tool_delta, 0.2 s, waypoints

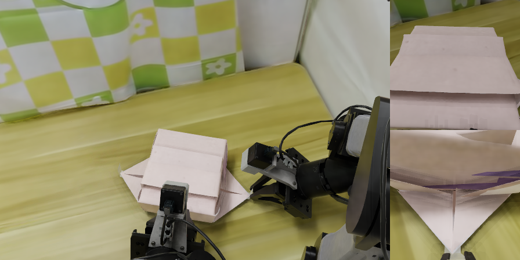R 109 703 359, -73 67 14, 16 -3 99, 12. L -28 652 292, 13 41 90, 99 2 -16, 24. Camera 726, 0 82 57, 100 0 0

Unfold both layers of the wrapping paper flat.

R494488499509498499488 L500504496507499496499
